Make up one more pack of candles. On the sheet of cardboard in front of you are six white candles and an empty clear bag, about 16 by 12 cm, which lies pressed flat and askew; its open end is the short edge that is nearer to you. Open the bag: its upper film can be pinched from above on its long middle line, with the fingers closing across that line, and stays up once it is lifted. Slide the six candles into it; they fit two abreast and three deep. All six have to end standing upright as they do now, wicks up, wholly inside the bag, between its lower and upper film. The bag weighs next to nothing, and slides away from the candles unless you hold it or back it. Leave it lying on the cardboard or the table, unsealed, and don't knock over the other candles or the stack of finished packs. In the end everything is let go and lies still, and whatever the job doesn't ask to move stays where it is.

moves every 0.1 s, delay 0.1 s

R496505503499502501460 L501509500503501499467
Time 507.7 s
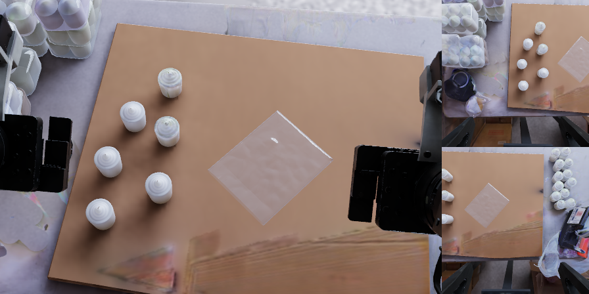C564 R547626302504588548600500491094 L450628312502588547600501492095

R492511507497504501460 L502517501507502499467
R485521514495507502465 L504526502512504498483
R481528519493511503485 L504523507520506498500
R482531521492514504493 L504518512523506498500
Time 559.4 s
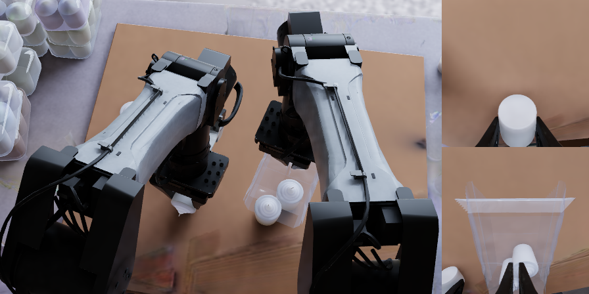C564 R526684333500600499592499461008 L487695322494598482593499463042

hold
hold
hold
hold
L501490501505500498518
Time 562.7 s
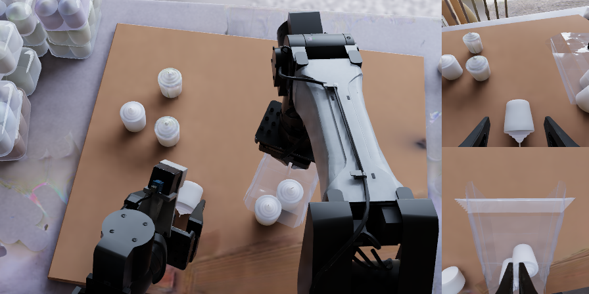C564 R526684333500600499592499461008 L487686322533546582593500462061

L502493502503501498500
L501497501
hold
hold
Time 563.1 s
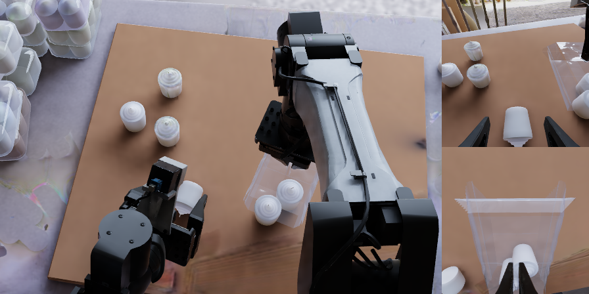C564 R526684333500600499592499461008 L487685322535543583592500461061

hold
hold
L500508501499499501500
L501514502
L502519503498498501500
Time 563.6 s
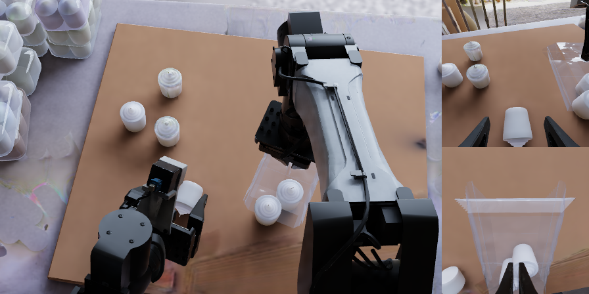C564 R526684333500600499592499461008 L487686323535543583592499461061

L502517504
L501509506501497500500
L502505505502498500492
L502503505502498501492
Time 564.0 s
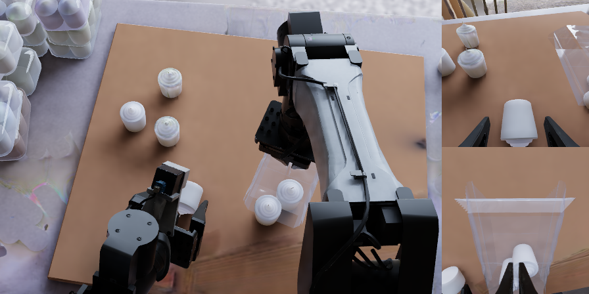C564 R526684333500600499592499461008 L487693323533547582593499463058

L502503504
L502505504501498501500
L502505504
L502505504
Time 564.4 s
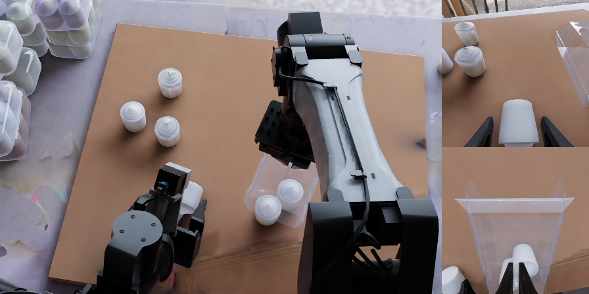C564 R526684333500600499592499461008 L488695324532548582593499464054

L501501504
L501498504
L501497503
L501498503
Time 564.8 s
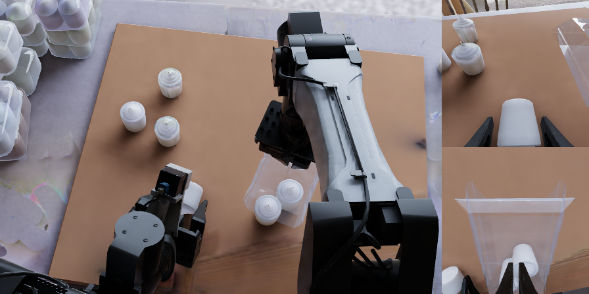C564 R526684333500600499592499461008 L488696324532547582593499464054

L501499502
L501500502
L501500502
L501500502
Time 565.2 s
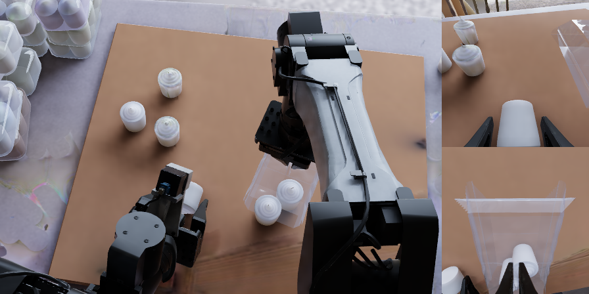C564 R526684333500600499592499461008 L488696324532547582593500464054

L501499502
L501498502
L500498502
hold
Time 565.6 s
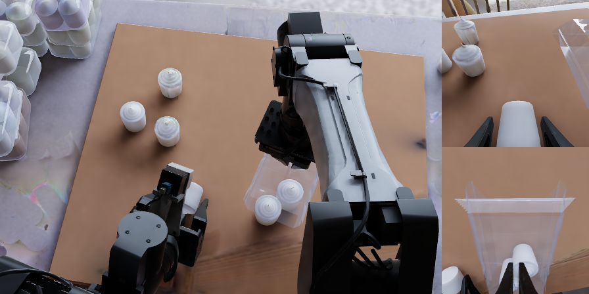C564 R526684333500600499592499461008 L488696325531547583594500465054

hold
hold
hold
L500501499499500500476
L501501499499500500476
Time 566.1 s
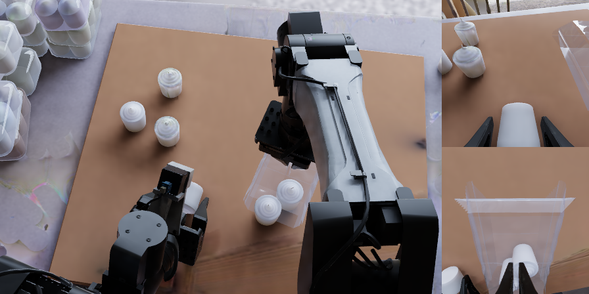C564 R526684333500600499592499461008 L488695325531546583594500465042

L501501499499500500487
hold
L500491499498500501500
L500481499497500501500
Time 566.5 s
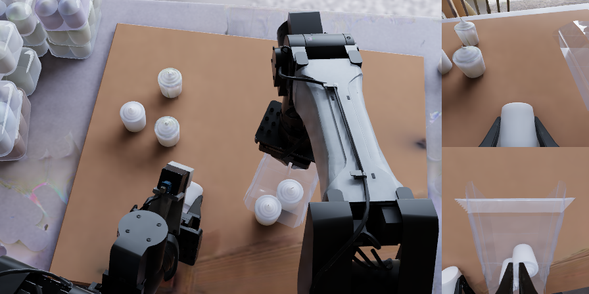C564 R526684333500600499592499461008 L488695325531547583594500465034

L500476498493500502506
L500480496489500504500
L498498492481500507500
L497513488475501509500
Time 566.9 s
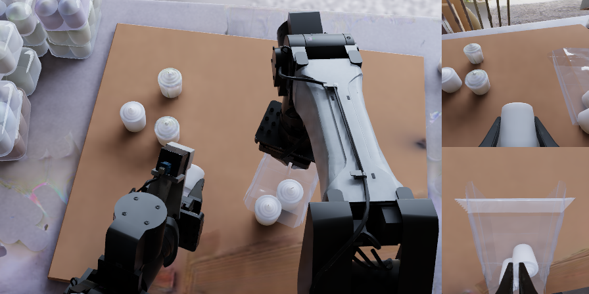C564 R526684333500600499592499461008 L489683327531546583594500465034

L496521486471501510500
L496520485471501510500
L496516485472501509500
L495516485472501509500
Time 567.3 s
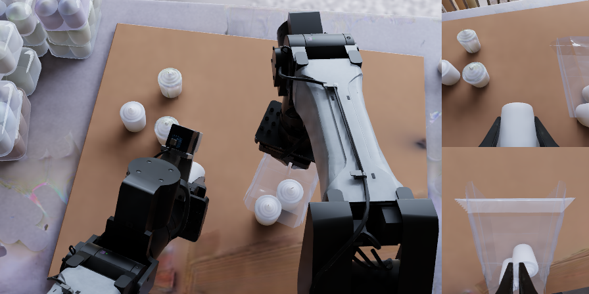C564 R526684333500600499592499461008 L489683327526567570594500465034

L495518484472501509500
L496517482472501509500
L496515482472501509500
L496513482472501509500
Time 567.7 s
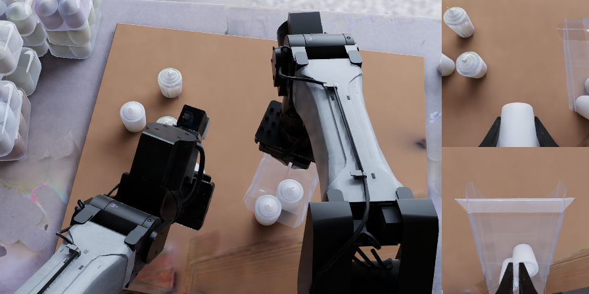C564 R526684333500600499592499461008 L489684327519583553594501465034

L495512482472501509500
L495512480472501509500
L494511480472501509500
L494510479472501508500
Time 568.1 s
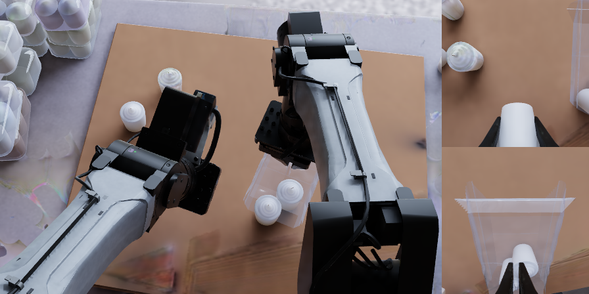C564 R526684333500600499592499461008 L489685327512593534593501465034

L494509479472501508500
L494508478472501508500
L494508477471501509500
L494507476471501509500
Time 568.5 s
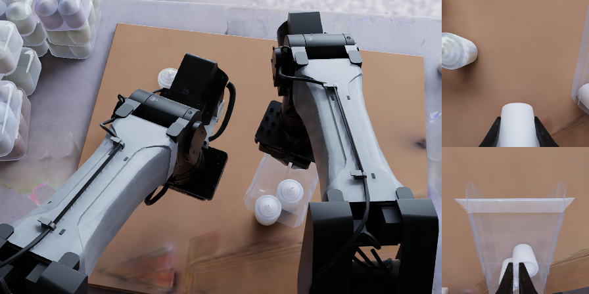C564 R526684333500600499592499461008 L490686327505599516593501464034

L493507475470501509500
L493505474470501509500
L493508475474501507500
L493510474478501506500
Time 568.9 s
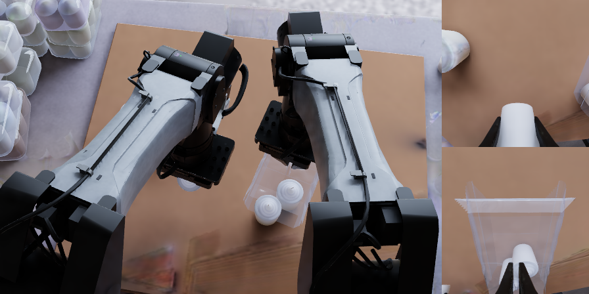C564 R526684333500600499592499461008 L490687327497600494593501464034

L493512475482501505500
L494512479485501503500
L495511484488501502500
L496510486490501502500
